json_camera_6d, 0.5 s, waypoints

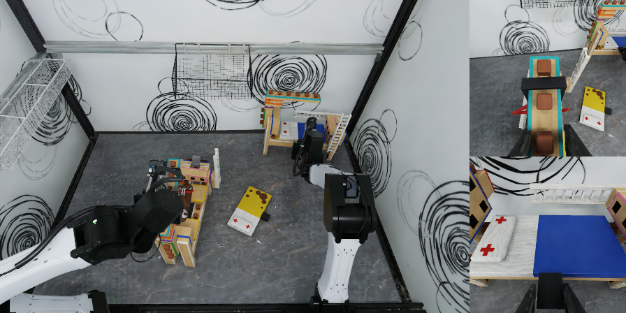R 263 -49 1048, 9 -40 91, 99 9 -6, 24. L -162 84 675, 10 -37 92, 99 10 -6, 32. Camera 897, 1 -64 -77
{"right": {"position": [0.263, -0.049, 1.048], "rotation": [0.058, -0.913, -0.404, 0.994, 0.089, -0.057], "gripper": 0.024}, "left": {"position": [-0.162, 0.084, 0.675], "rotation": [0.064, -0.922, -0.381, 0.993, 0.096, -0.064], "gripper": 0.032}}

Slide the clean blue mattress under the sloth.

{"right": {"position": [0.228, 0.069, 0.942], "rotation": [-0.038, -0.931, -0.364, 0.999, -0.034, -0.019], "gripper": 0.000}, "left": {"position": [-0.162, 0.084, 0.675], "rotation": [0.065, -0.923, -0.381, 0.993, 0.096, -0.064], "gripper": 0.000}}
